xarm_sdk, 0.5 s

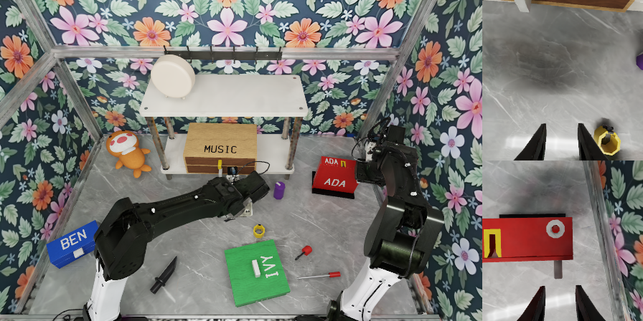R 415 -454 155, 42 -9 -90, -19 -98 1, 31. L 334 -29 107, 50 2 -86, 6 -100 1, 33. Camera -130 -44 883, 64 -1 -76, 0 -100 1
right.set_servo_cartesian([414.6, -454.2, 154.9, 179.6, -25.2, -10.9])
right.set_gripper_position(276)
left.set_servo_cartesian([333.8, -29.2, 107.1, 179.1, -30.2, 3.6])
left.set_gripper_position(299)

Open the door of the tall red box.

right.set_gripper_position(286)
left.set_servo_cartesian([438.0, 14.5, 133.5, 178.8, -50.9, -1.5])
left.set_gripper_position(302)
